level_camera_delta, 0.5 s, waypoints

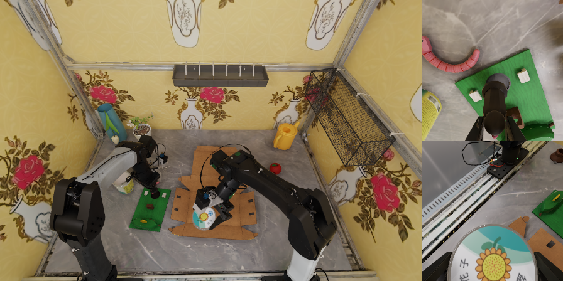R -13 667 251, -57 64 -51, -66 0 75, 80. L -244 759 416, 3 100 2, 83 -2 -55, 20. Camera 845, 1 75 66, 100 -1 0

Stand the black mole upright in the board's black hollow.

R500500500500500500460 L502502496502500501496
